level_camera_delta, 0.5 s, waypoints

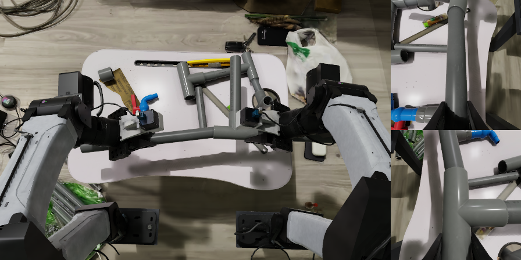R 119 636 164, -66 75 1, 5 2 100, 32. L -114 625 150, 67 74 6, 12 -3 -99, 27. Camera 734, -2 96 26, 100 2 0

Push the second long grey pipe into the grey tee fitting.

R490490501501501508468 L516496521500517490473
